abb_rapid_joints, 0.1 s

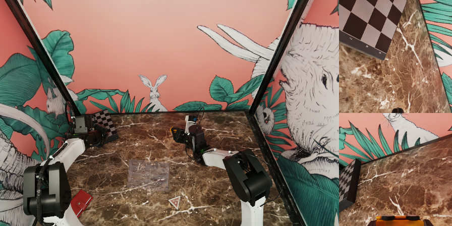R joints 25 113 63 32 -8 37, 495 -54 140, 80 51 -31, 25 -75 -61, 42. L joints 6 103 74 -17 16 -62, 487 307 139, 68 -20 -70, 60 -40 70, 0. Camera -91 -18 893, 69 0 -73, -2 -100 -2
T_ROB_R: MoveAbsJ [24.7,113.3,62.8,32.2,-8.2,37.3], vmax, fine, tool0;
T_ROB_R: g_MoveTo 41.8;
T_ROB_L: MoveAbsJ [5.6,103.2,73.6,-16.9,15.5,-61.8], vmax, fine, tool0;
T_ROB_L: g_MoveTo 0.0;

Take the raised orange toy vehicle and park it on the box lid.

T_ROB_R: MoveAbsJ [30.2,110.7,58.9,44.1,-3.4,45.3], vmax, fine, tool0;
T_ROB_R: g_MoveTo 35.3;
T_ROB_L: MoveAbsJ [4.5,101.4,77.6,-25.8,23.4,-64.3], vmax, fine, tool0;
T_ROB_L: g_MoveTo 40.6;
